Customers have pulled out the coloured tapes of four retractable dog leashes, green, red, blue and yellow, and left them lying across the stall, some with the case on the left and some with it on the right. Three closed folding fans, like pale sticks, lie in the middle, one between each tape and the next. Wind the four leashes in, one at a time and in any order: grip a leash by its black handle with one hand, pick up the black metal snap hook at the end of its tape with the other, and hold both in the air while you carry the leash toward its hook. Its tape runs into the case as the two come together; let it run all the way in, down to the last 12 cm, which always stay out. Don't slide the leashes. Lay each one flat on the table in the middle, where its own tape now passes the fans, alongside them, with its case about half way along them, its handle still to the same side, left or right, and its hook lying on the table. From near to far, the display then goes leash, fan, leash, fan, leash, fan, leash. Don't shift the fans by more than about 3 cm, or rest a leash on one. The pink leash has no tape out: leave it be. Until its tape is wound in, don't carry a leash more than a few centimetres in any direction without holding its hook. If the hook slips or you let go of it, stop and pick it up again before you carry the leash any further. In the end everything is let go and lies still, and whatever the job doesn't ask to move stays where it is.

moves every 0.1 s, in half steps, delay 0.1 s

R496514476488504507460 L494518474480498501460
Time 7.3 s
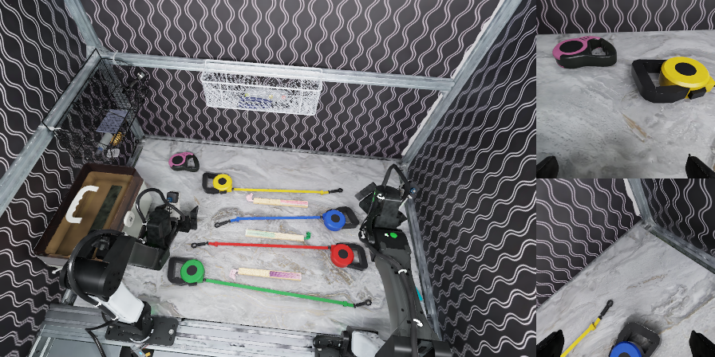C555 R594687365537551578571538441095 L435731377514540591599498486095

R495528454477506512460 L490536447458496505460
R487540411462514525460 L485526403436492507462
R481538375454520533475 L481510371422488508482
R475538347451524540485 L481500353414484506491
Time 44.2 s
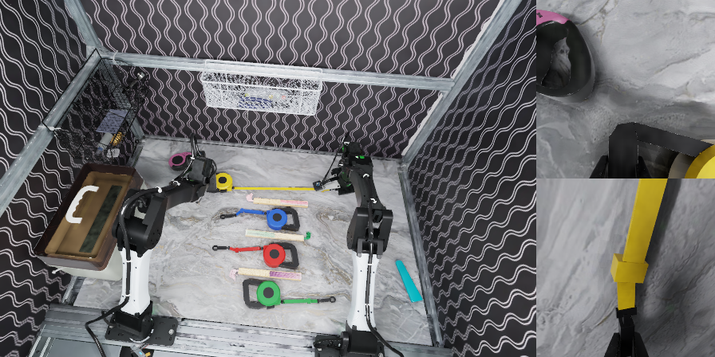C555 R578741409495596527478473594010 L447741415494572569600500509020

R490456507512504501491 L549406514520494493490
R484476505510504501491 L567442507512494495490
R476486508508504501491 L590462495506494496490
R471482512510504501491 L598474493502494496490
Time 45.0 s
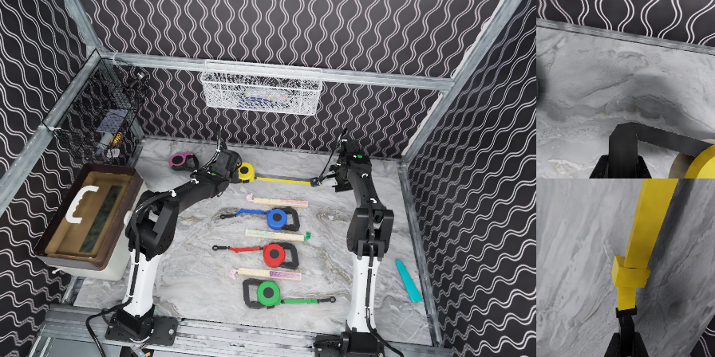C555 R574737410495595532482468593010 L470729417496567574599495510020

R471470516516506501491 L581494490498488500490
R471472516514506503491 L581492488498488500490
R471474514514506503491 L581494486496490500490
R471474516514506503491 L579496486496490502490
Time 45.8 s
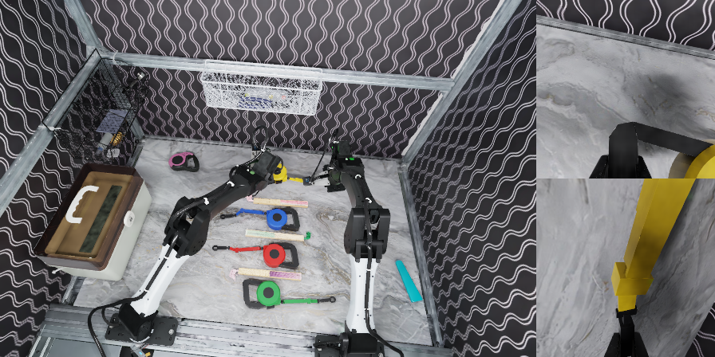C555 R567737411495593537486463592010 L501730417497569572599492512020

R486548497492502501491 L505548486493494511490
R490562495490500501491 L493546490495494510490
R489570493488500499491 L491534493497494508490
R489572493488500499491 L494524494498494506490
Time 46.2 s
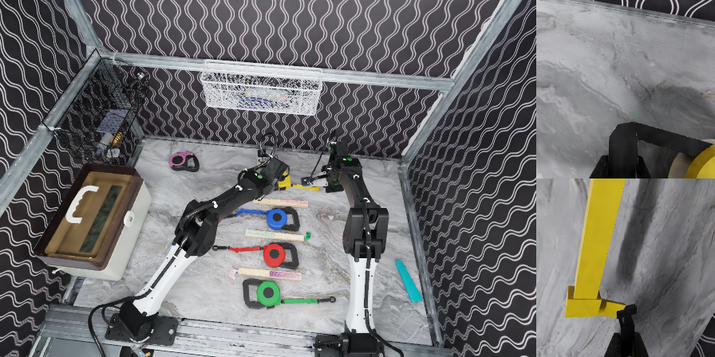C555 R567739410495593535487464592010 L503739415494573568599497513020

R490562495490500499491 L493518492498494506490
R490552495492500501491 L491516491499496508490
R490540497 L493506492500496506490
R490534499 L494500494502496506490
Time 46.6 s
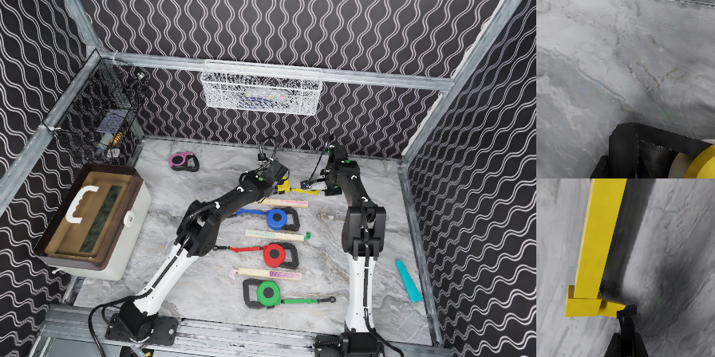C555 R567744409495595532486468594010 L503744415492574566599499513020

R490534499 L494500494502496506490
R490534499 L494500494502496506490
R490534499 L496500494502496504490
R490534499 L496500494502496504490
R490530499 L496500494
R492518499 L498500494
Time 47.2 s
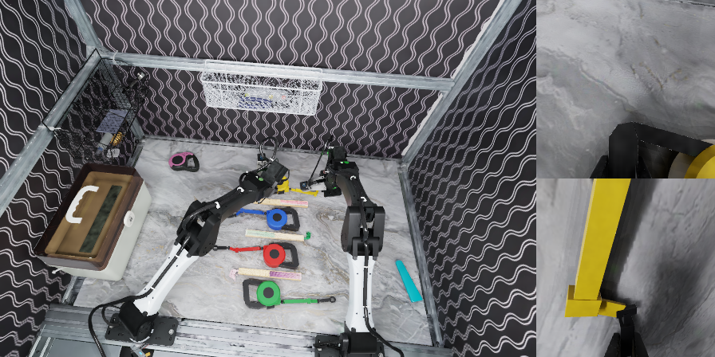C555 R566747409495595531487469594010 L502744415491574567599500514020

R494512498 L500498496
R496512496
R496512496
R498512496
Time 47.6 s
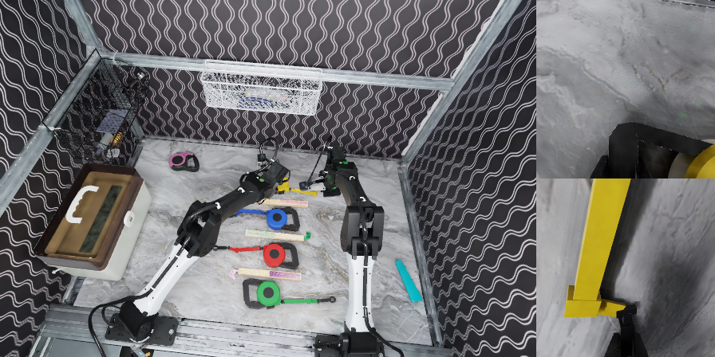C555 R566747410495595531487468594010 L502744414489573568599500515020

R498512496
R498512496
R498512496
R498512494
R498510494
R500510494
R500510494
R500510494
R500512494
R500512494
R500510494
R500510494
R500490500502500500491 L502478502502500498490
R501468508508500499491 L504456506508500493490
R501458508510500499491 L504440506508500493490
R501450508510500499491 L507428508511500491490
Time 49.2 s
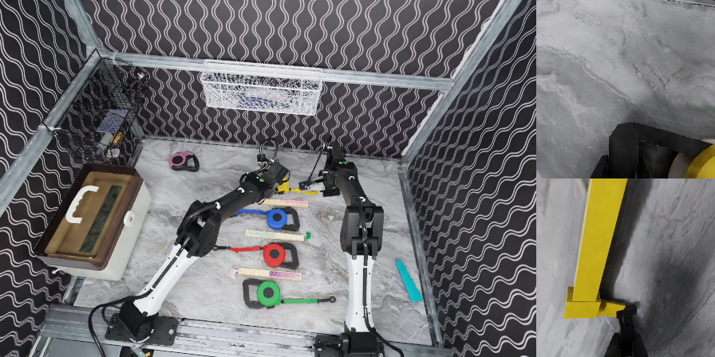C555 R565747410495595532487468594010 L502744414489573567599501516020

R500446506510500499491 L513430515511500489490
R498444504510500499491 L520432521513500489490
R494446502508500499491 L526438524513500489490
R490450501508500499491 L532444526515500487490
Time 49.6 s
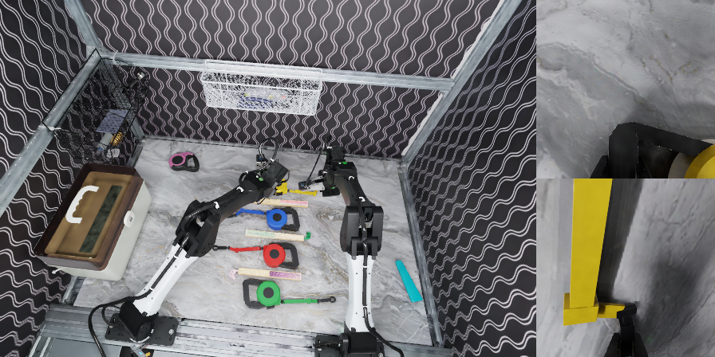C555 R565747410495595532486467594010 L500742412488575565599503515020

R490466499504500500491 L532468524513500489490
R494482496502502500491 L525500518508500493490
R500488496500502500491 L519518517506500496490
R504494494 L513528517504498496490
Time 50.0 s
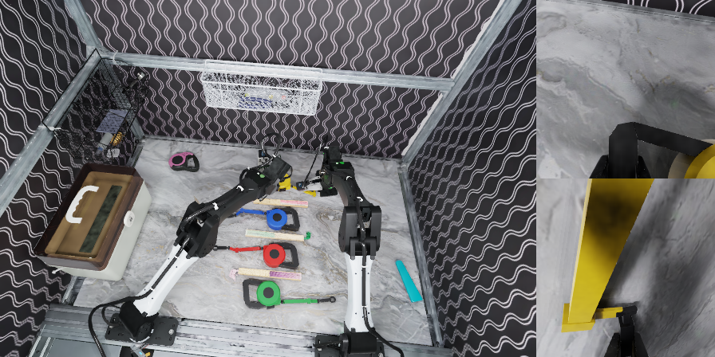C555 R563747410495595532486467594010 L503736413490573567599501514020

R504500494498500500491 L511530517
R503506492 L511526517504498496490
R503508492496500500491 L509524517506498496490
R503512490 L509522515504498496490
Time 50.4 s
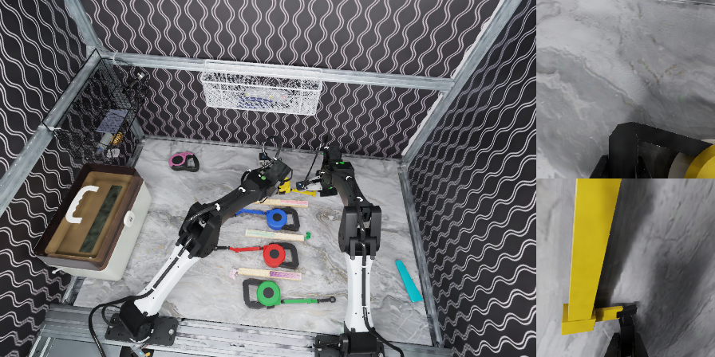C555 R563747410495595532486467594010 L503741412488575565599503514020

R503512490 L509514515506498496490
R503512490 L509514517506498496490
R503512490 L511512517508498493490
R503512490 L511510517508498493490
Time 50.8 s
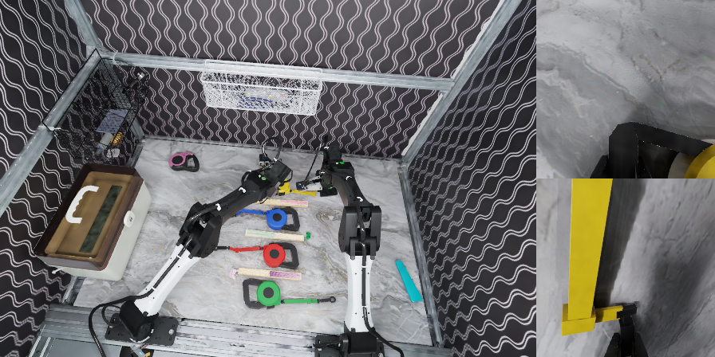C555 R563747410495595532486467594010 L503742412488575565599504514020

R503512490 L511510519508498493490
R503512490 L511508519508498493490
R503512490 L511506519508498493490
R503512490 L509504513506498496490
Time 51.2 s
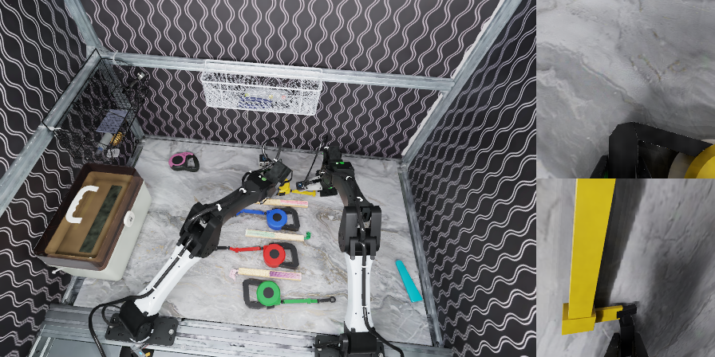C555 R563747410495595532486467594010 L503743413488575565599503514020

R503512490 L505502510
R503512490 L500500504
R503512490
R503512490 L496500500
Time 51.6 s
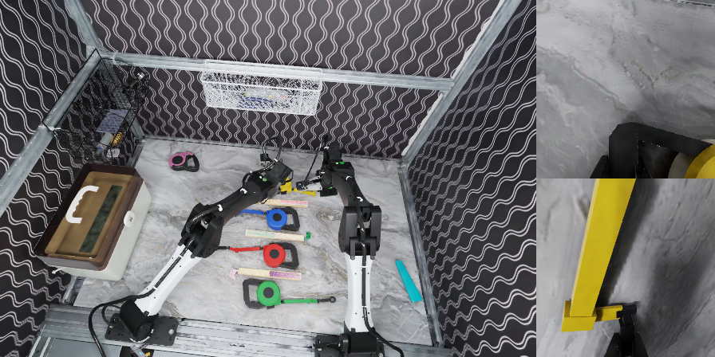C555 R563747410495595532486467593010 L505744414490574567599501515020

R503512490
R503512490
R503512490
R503512490
R503512490
R503512490
R503512490
R503512490
R503512490
R502500496498500500515 L502490504504500498515
R500490502502500500515 L507482508506500496515
R500486502502500500513 L507476510506500494513
R502484494 L509474507506500494500
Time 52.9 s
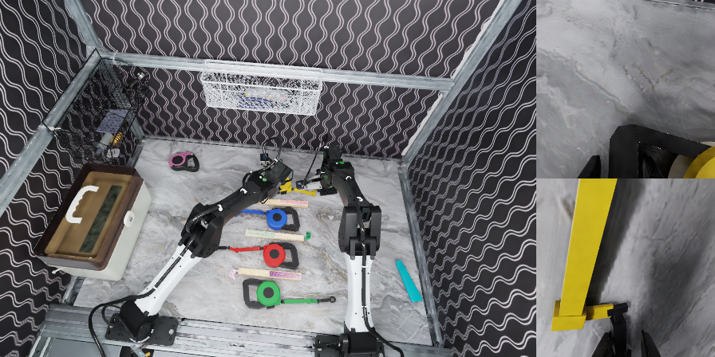C555 R563746412495594535486465593023 L504743415489573568599501515033

R502446498506500500500 L513440507509502489500
R502404504516500501500 L515410509513502485500
R503348510526500502500 L513368509519502481500
R503294516538500501500 L515326511524502476500
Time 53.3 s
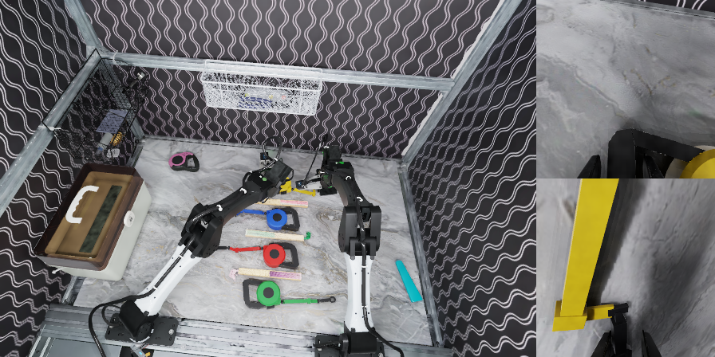C555 R562746411495594534486465593024 L505741416489572569599500516033

R507296508536500501514 L511326507524502474505
R512324493528500502514 L506350502522502478505
R519378461516500501508 L484402479513502485500
R527426430504500500500 L465446456505504492500
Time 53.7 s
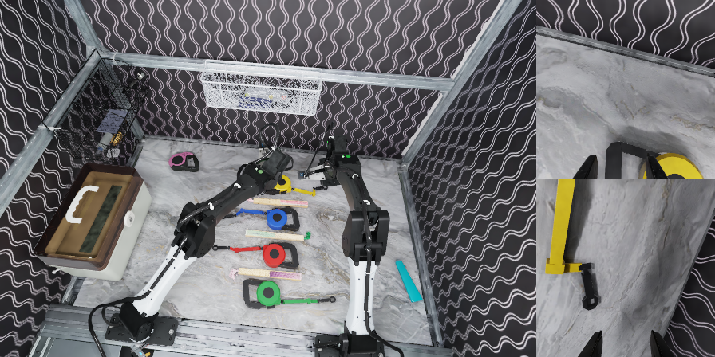C555 R562727412494589545486455588037 L506722417495565576598490515038

R541448397498500500500 L434470425498504498500
R548436390502500500500 L421460409500504496500
R556422384506500500500 L404446393500504494500
R560414385510498499500 L391440386502504494500
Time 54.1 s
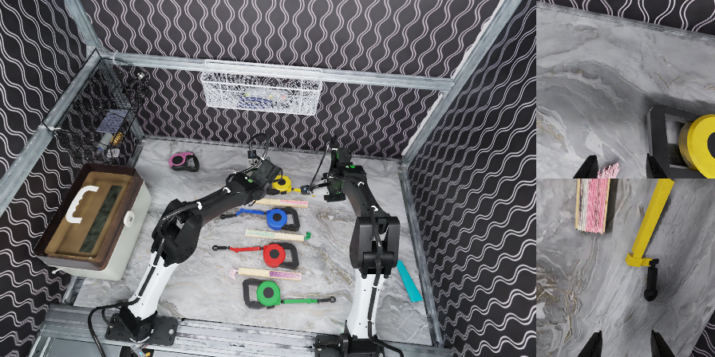C555 R565730393495594533486466593038 L493725402491570571599497516038

R556424386508498499500 L385448384500504496500
R552436382506496500500 L387462384498506498500
R545446398504496500500 L409476400496506498500
R538452409504496500500 L424486413494508498500
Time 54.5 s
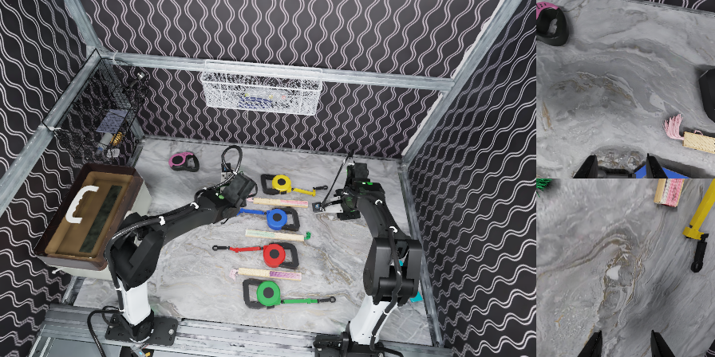C555 R573725373495595530487470595038 L473719383488571570598500518038

R528460440504498500500 L451496439494508498500
R521468454 L467506454492508499500
R514470475506498500500 L486506473494508498500
R513466483508498499500 L497504480494508496500
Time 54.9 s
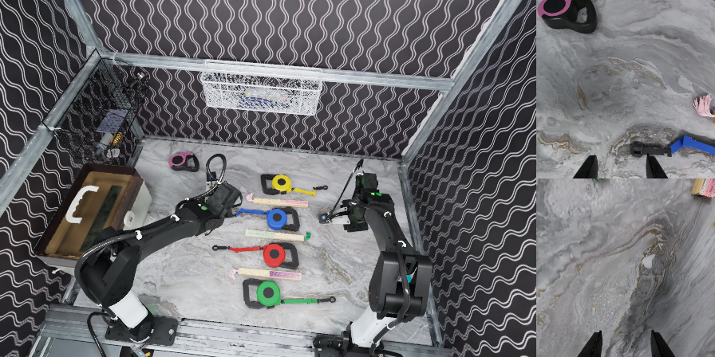C555 R576725363495596527487473595038 L464719375486572568598502518038

R511458491510498499500 L499498484496508494500
R512458493510498499500 L501498486496508494500
R512458493510498499500 L501496486498508494500
R512458493510500499500 L499496486498508494500
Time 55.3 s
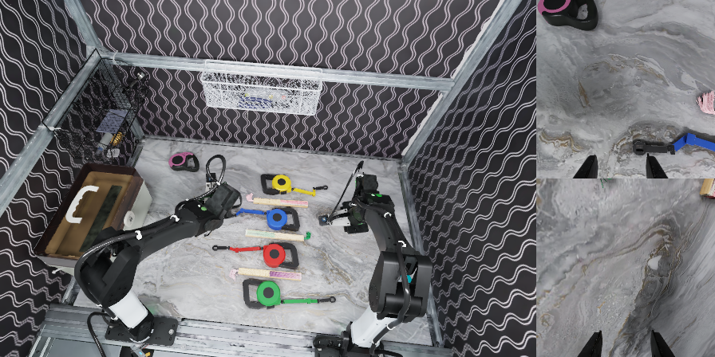C555 R577726363495596526487474596038 L463719374486572568598502518038

R510460495510500499500 L501494488498506496500
R504472498508500499500 L504494496
R500488498 L504498498
hold
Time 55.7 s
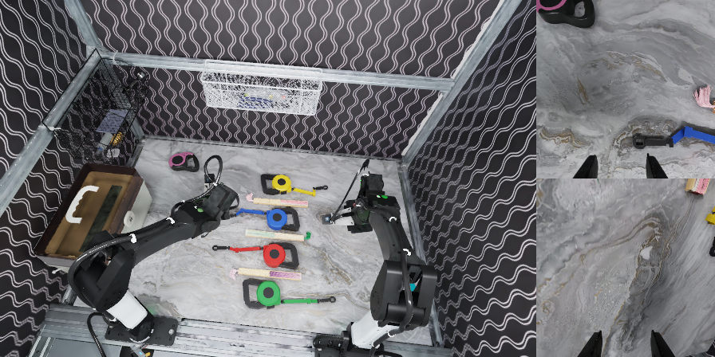C555 R578720362495595530487469594038 L463719372489573567599501515038

R500504498
R500504500
hold
hold
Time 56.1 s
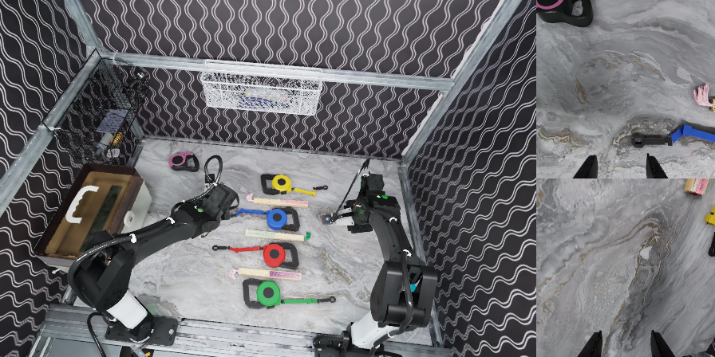C555 R578720362495595531487469594038 L464719372490573567599500514038

hold
hold
hold
hold
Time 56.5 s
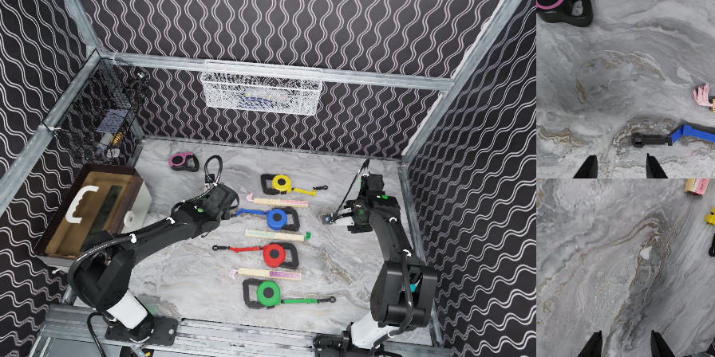C555 R578720362495595531487469594038 L464719372490573567599500514038

hold
hold
hold
hold
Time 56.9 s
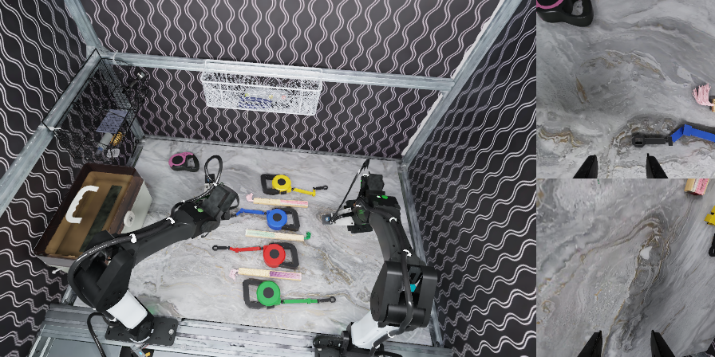C555 R578720362495595531487469594038 L464719372490573567599501514038

hold
hold
hold
hold
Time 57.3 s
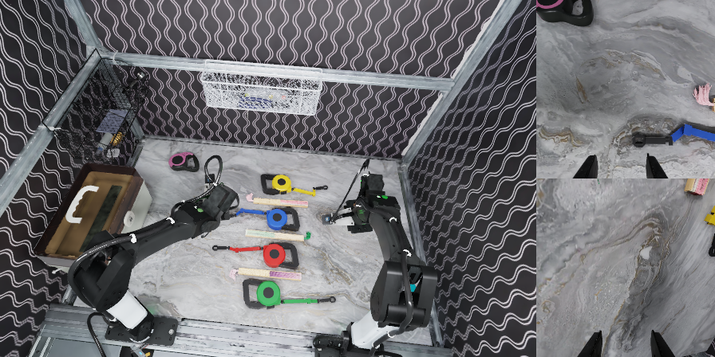C555 R578720362495595531487469594038 L464719372490574567599501514038

done
